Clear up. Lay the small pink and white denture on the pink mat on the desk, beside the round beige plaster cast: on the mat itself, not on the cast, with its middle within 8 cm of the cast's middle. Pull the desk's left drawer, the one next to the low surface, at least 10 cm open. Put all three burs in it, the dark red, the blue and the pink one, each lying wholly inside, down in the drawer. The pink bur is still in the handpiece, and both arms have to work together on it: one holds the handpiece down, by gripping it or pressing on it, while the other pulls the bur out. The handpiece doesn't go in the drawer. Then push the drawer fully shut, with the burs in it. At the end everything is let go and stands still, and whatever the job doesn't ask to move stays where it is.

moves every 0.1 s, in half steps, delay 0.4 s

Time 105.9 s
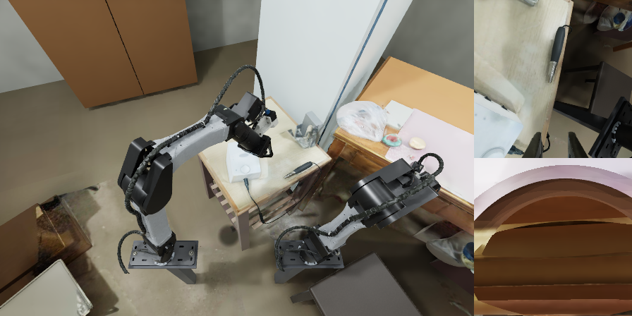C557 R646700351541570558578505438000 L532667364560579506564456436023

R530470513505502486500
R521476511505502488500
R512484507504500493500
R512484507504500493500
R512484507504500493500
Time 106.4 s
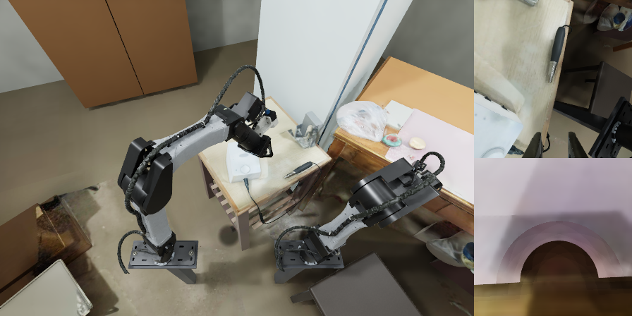C557 R649698352545568557577502436000 L532667364560579506564456436023

R512484507504500493500
R512484507504500493500
R512484507504500493500
R512484507504500491500
R512484507504500491500
R512484507504500491500
R512484507504500493500
R500464494504500493530
R489444480504500491530
R477426469502500493518
R463424460
R458464465499496504500
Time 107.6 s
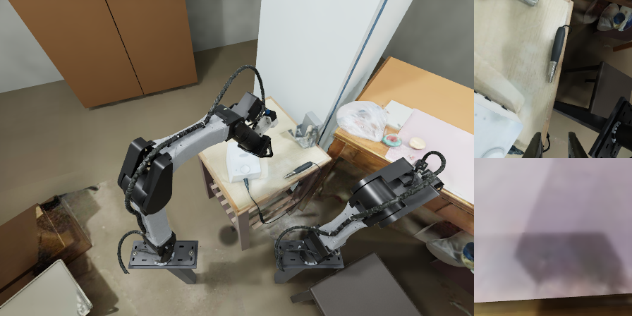C557 R649698352545568557577503436011 L532667364560579506564456436023

R463496477498496509500
R463526483494494516500
R463542483492496518500
R463542483492496518500
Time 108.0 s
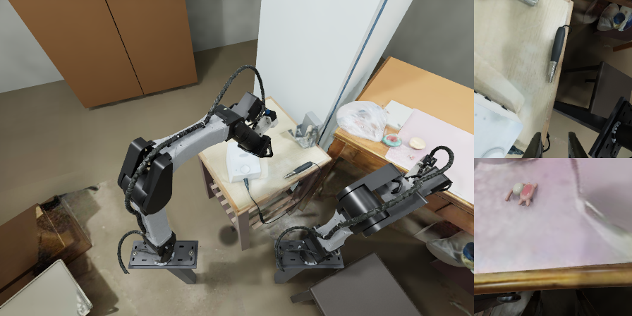C557 R650685349552562558576498435029 L532667364560579506564456436023

R463542483492496518500
R464542482490496519500
R467536486492498517500
R477522490495498512500
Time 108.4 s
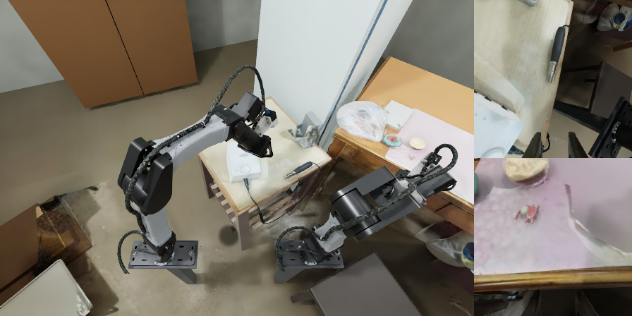C557 R650681349554559560576497435029 L532667364560579506564456436023

R486512493498500507500
R493504498
hold
hold
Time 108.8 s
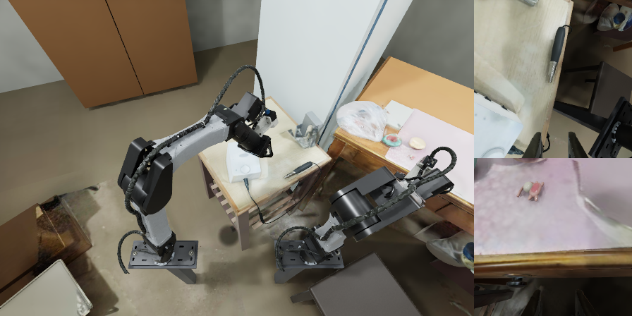C557 R646685347549565559577500436029 L532667364560579506564456436023

hold
hold
hold
hold
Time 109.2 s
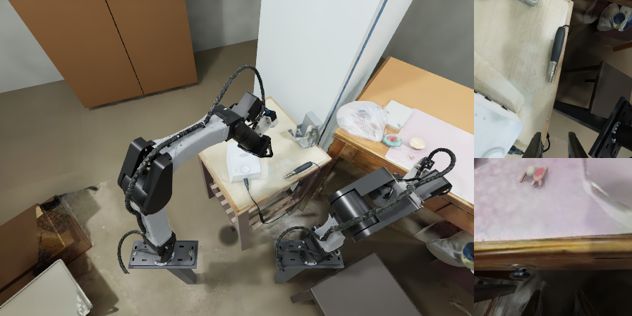C557 R645686347548566559577501437029 L532667364560579506564456436023

hold
hold
hold
hold
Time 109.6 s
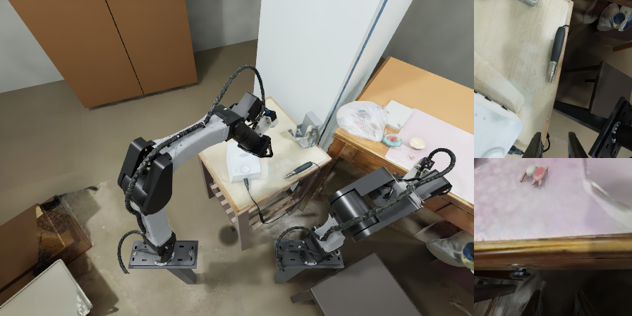C557 R645686347548566558577501437029 L532667364560579506564456436023

hold
hold
hold
hold
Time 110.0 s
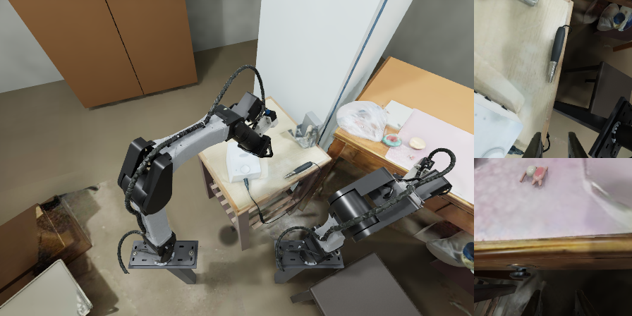C557 R645686347548566559577501436029 L532667364560579506564456436023

done
